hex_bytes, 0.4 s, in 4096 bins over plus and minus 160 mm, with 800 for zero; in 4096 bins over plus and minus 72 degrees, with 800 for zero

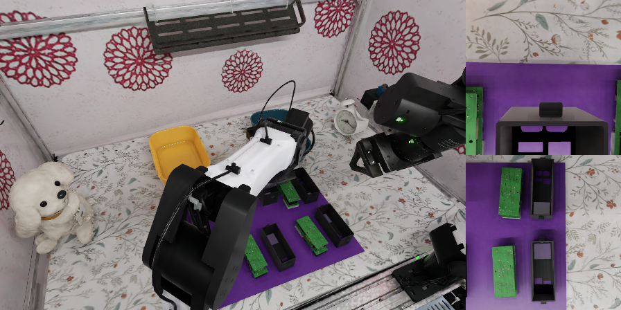R 269 377 373, -18 87 46, 94 1 34, 68. L 71 520 447, -14 89 44, 94 -2 34, 41. Camera 651, 0 69 72, 100 0 0

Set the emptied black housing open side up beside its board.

7FF8027F57FF8058044207FE8007FB805803802FFF
